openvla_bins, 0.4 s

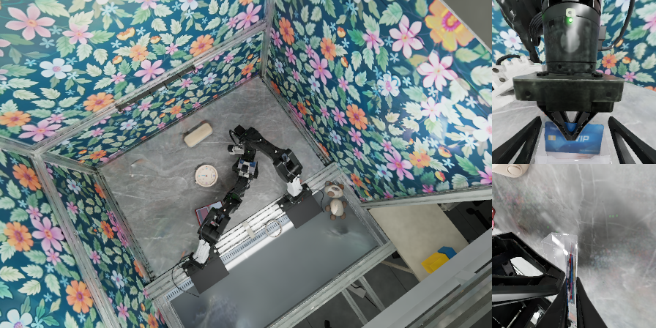R 9 -20 1348, -10 52 85, 24 -82 52, 11. L 11 -11 1321, 26 -91 32, 97 25 -6, 95. Camera 1388, 0 -21 -98

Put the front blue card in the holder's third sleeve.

128 128 128 128 128 128 17 128 128 129 128 127 128 255
